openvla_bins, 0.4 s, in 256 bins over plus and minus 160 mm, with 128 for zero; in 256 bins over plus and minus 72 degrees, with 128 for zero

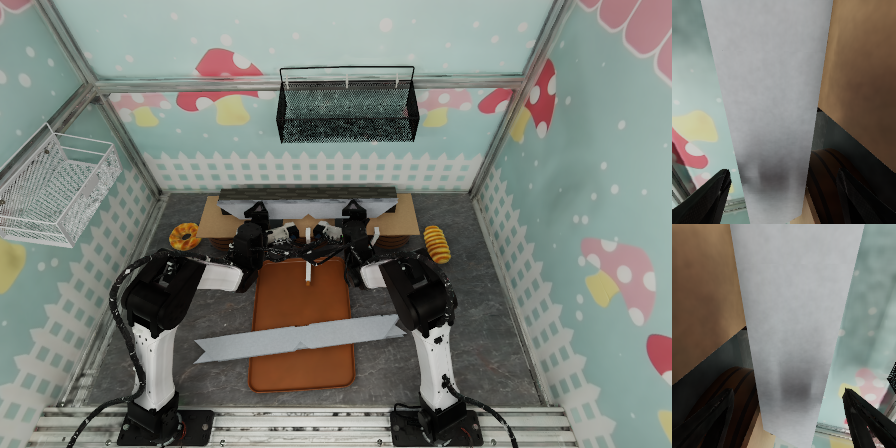R 51 -26 1016, 0 -65 76, -1 -76 -65, 87. L -223 -21 1019, -3 -65 76, 0 76 65, 86. Camera 894, 0 -63 -78

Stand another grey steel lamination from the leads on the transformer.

129 149 92 107 129 128 240 127 148 91 107 128 127 240
